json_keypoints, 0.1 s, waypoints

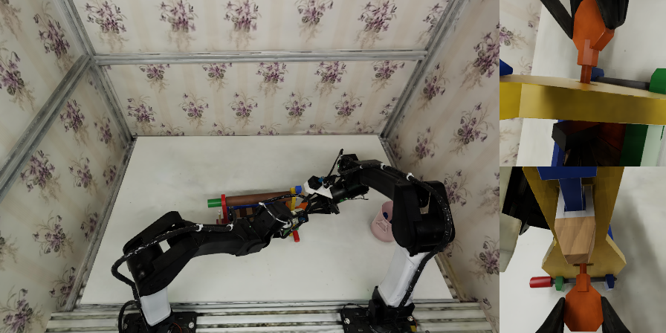R 321 -141 102, -7 82 -57, 100 6 -5, 34. L 310 -35 87, 74 -32 -59, -66 -23 -71, 0. Camera -149 59 875, 64 -2 -77, -2 -100 0
{"right": {"points": [329.6, -239.3, 170.7, 294.1, -142.6, 103.5, 347.7, -139.6, 101.1]}, "left": {"points": [220.7, 2.4, 158.0, 303.4, -37.7, 80.3, 316.7, -33.1, 94.5]}}

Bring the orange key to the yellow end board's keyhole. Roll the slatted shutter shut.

{"right": {"points": [334.3, -243.3, 162.8, 303.6, -144.0, 99.5, 344.1, -140.6, 98.3]}, "left": {"points": [220.2, -0.3, 160.4, 302.9, -43.5, 84.2, 316.1, -38.5, 98.4]}}
